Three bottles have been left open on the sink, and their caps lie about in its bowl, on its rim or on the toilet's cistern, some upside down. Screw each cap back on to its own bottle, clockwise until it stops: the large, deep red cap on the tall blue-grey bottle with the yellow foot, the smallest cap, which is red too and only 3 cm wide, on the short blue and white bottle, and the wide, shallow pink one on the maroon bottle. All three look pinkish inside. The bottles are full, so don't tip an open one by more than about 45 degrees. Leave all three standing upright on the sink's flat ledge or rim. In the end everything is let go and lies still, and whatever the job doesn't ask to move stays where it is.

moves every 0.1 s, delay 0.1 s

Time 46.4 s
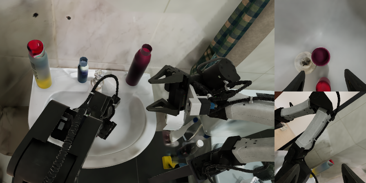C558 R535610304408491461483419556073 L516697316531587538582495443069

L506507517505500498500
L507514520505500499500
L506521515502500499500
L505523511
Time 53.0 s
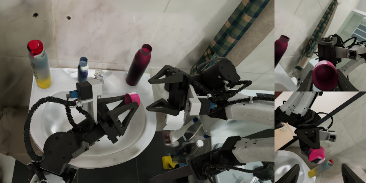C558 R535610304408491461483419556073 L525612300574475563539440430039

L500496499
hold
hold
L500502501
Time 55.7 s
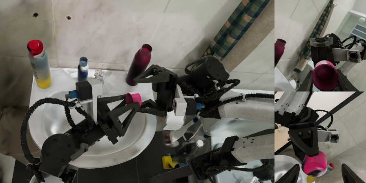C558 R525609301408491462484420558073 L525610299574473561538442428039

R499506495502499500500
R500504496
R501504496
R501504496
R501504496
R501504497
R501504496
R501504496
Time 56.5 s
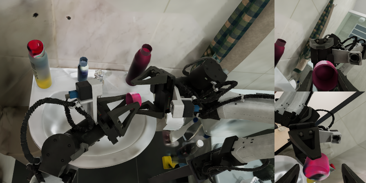C558 R524609300408491462484420558073 L525610299574473561538442428039

R501504497
R501504498
R501504498
R501504498
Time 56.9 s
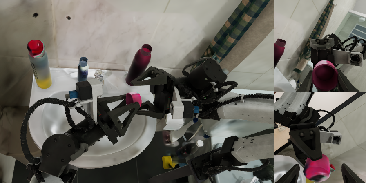C558 R524609300408491462484419557073 L525610299574473561538442428039

R501504498
R501504499
R501504499
R501502499
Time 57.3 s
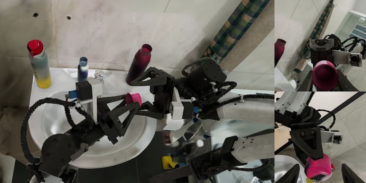C558 R524610300408491462484419557073 L525610299574473561538442428039

hold
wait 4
R503497498501500501500
R505495496
R504496495
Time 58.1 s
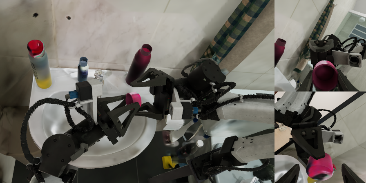C558 R524611300408492462483420557073 L525610299574473561538442428039

R504495495
R502494496
R501493498
R501492498
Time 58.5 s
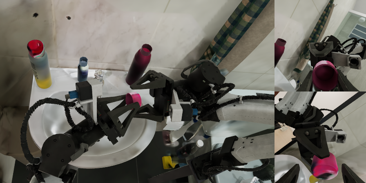C558 R525612299408492461482420558073 L525610299574473561538442428039

R501492498
R501492499
R501492499
R501492499
R501492499
R501492499
R501493500
R500495500
R499497501
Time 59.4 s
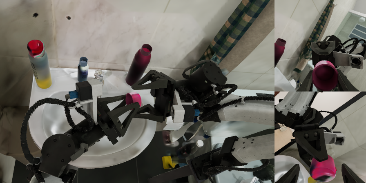C558 R525611298408492461483419556073 L525610299574473561538442428039

R499498501
R499498501
R499498501
R499498501
R499498502
R499498502
R499499501
R499499501
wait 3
R499500501499501499460
R500500501499501499460
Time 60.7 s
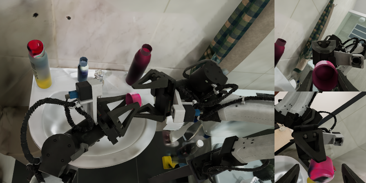C558 R525610298408491461484419556063 L525610299574473561538442428039

R500501500499500499460
R500501500500500500460
R500501500500500500461
R500501500500500500461
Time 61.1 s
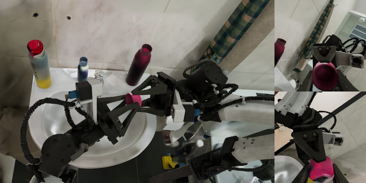C558 R525610298408491461484419556040 L525610299574473561538441428039

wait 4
L500500501501500500540
L500500501501500500540
L500500500501500500540
L501501501500500500508
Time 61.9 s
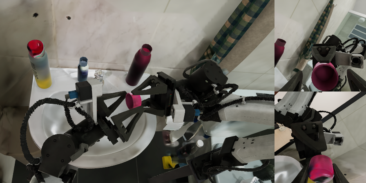C558 R525610298408491461484419556040 L525610299574473561538442428079

hold
hold
hold
hold
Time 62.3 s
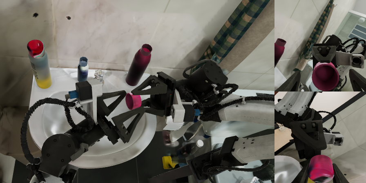C558 R525610298408491461484419556040 L525610300574473561538441428085

R502501500500499499490 L499502497
R505502501 L498505495499500501500
R507504506499501498490 L493507491
R509505510499503497490 L489505489
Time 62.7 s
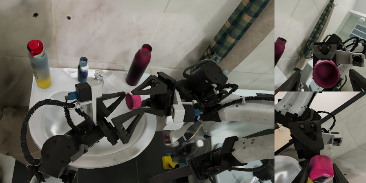C558 R525610299408491462484419556040 L525612299574474562538441429085

R511500515500507496490 L486502487
R512496518502510494490 L485499487
R511498519503513491490 L490498489
R508502522504516487490 L494496492
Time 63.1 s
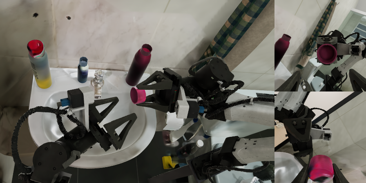C558 R528608302406493468487418556040 L521615296574476563540441430085

R506506522506517483490 L496500499499500499500
R506510520507518480490 L495505504497498499500
R508516520508517477490 L495508511496495500500
R510521519509516474490 L494510517496493501500
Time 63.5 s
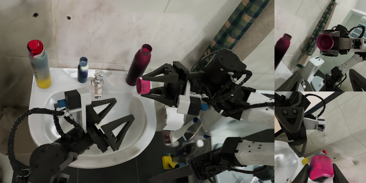C558 R529605307402505483487415551040 L520615296574476563540440430085

R511531519508513469490 L492521528495487504500
R512538518507511465490 L488530538495481508500
R517537514508507462490 L486543549496474515500
R520537511508505460490 L485548556498471521500
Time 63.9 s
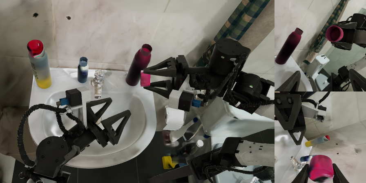C558 R531607314404530500474415545040 L518625303569485571549437440085

R524536507507501459490 L493548559503470527500
R528534503505498458490 L499545560507470532500
R531533500503495456490 L512540559512472535500
R534530496501493455490 L520533559515473537500
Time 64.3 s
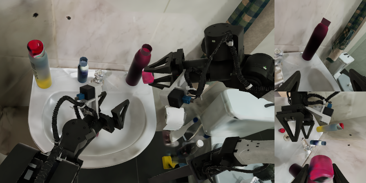C558 R535611318420560508447424539040 L520644318552503585576453455085

R535527493499490456490 L527528556517474535500
R537524490497488456490 L530525552517475532500
R534520488495489462490 L522517541515479524500
R531516486494490468490 L513511531512483517500
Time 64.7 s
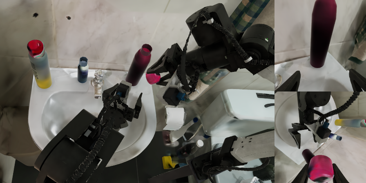C558 R539614320446584507421447532040 L534658334536507593593487465085

R527513486493492477490 L500497520509487509500
R522510487494494484490 L496489513507491504500
R516509489494496489490 L495488508505494502500
R512508490494497492490 L497490506504496501500
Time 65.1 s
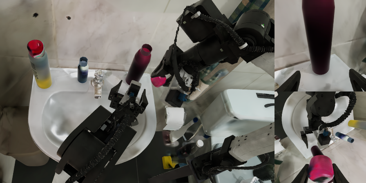C558 R543615319461592504412462527040 L536661339527504596596499473085

R508507492495498493490 L498490505503496500500
R506507493495498494490 L499490505503497499500
R506507493495498495490 L499490505503497499500
R505507493496499496490 L499490505503497499500
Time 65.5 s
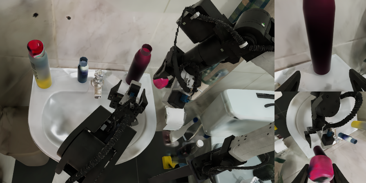C558 R545616318464593502410465526040 L536660340526504596597500474085

R504504494496499497490 L500491505503497499500
R502503495497499498490 L500494503
R500502497 L500496501
R498500498
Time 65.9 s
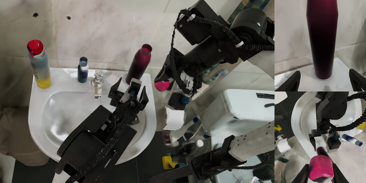C558 R546617317468595500409470527040 L535658341523501597597500477085

R498498498
R498498499
R498498499
hold
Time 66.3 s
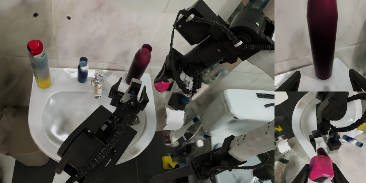C558 R546617317468595499408470527040 L536658341523501597597500477085

hold
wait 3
L501506505498502501500
L501511510496503502500
L503512519496503502500
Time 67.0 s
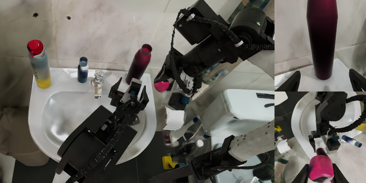C558 R546617317468595498409469526040 L536657341523500597597500477085

L505517526495502503500
L504521532494502504500
L504523533493502504500
L504521527494502504500
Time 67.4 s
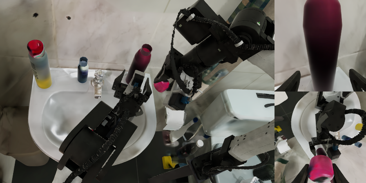C558 R546617317468595498409469526040 L538655349522497597597499477085

L504518520495502503500
L504517511495502503500
L503516506496502502500
L501516504496502502500
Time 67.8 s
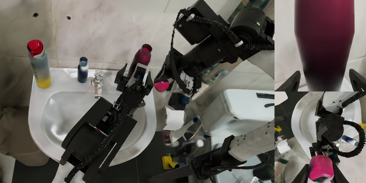C558 R546617317468595498409469526040 L539655355522496598598499478085

L501517503495502503500
L500516502495502503500
L500515502496502503500
L500515502496502502500
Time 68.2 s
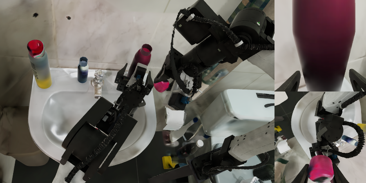C558 R546617317468595498409469526040 L540655355522497598598499478085

L500515502496502502500
L500514502496502502500
L500511502497501502500
L499506502
L499502501
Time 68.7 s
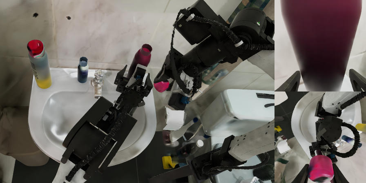C558 R546617317468595498409469526040 L540659356523500597597500477085

hold
hold
hold
L500499500500500500460
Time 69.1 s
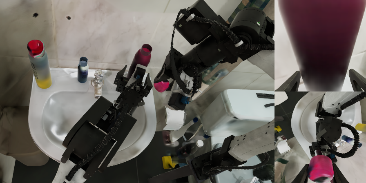C558 R546617317468595498409469526040 L540659356523501597597500477085

L500499500500500500460
L500499500500500500460
L500499500500500500460
L500499500500500500460
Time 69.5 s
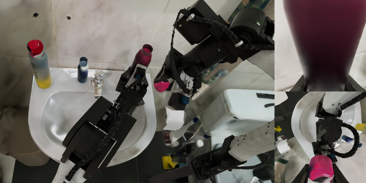C558 R546617317468595498409469526040 L540659356524501597597501476054

L500499500500500500460
R507500499500501500490 L499496497
R513499498500502500490 L499492494
R522499493499503500490 L499487493499501500490
R530499488498504499490 L500482491
R543496481497507500490 L497472484497502502490
